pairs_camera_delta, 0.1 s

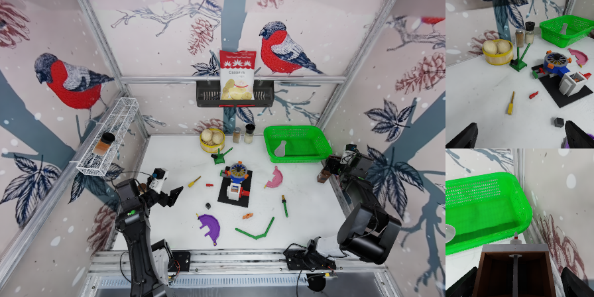R 562 69 881, 24 -28 93, 96 21 -19, 87. L -212 148 755, 52 -34 79, 83 43 -36, 88. Camera 901, 1 -65 -76

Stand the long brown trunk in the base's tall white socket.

R: grip=-4 | L: position x=+0 y=+0 z=+0 grip=-1
